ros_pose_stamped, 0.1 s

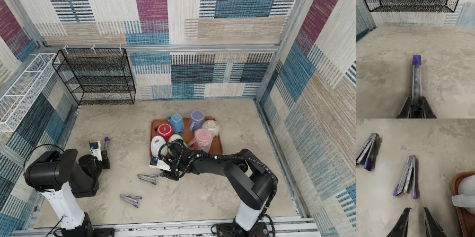R 247 15 50, 10 65 -75, 99 -10 4, 22. L 377 320 19, 92 1 -40, 2 -100 0, 16. Camera -123 -58 883, 64 -1 -77, -3 -100 -2
right_pose: {position: {x: 0.2466, y: 0.0152, z: 0.0498}, orientation: {x: -0.690, y: -0.632, z: -0.275, w: 0.222}}
right_gripper: {position: 0.0218}
left_pose: {position: {x: 0.3769, y: 0.3201, z: 0.0190}, orientation: {x: -0.837, y: -0.008, z: -0.547, w: 0.003}}
left_gripper: {position: 0.0157}

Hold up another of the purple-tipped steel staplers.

right_pose: {position: {x: 0.2465, y: 0.0151, z: 0.0497}, orientation: {x: -0.690, y: -0.632, z: -0.275, w: 0.222}}
right_gripper: {position: 0.0211}
left_pose: {position: {x: 0.3745, y: 0.3241, z: 0.0113}, orientation: {x: -0.836, y: -0.019, z: -0.549, w: 0.009}}
left_gripper: {position: 0.0000}
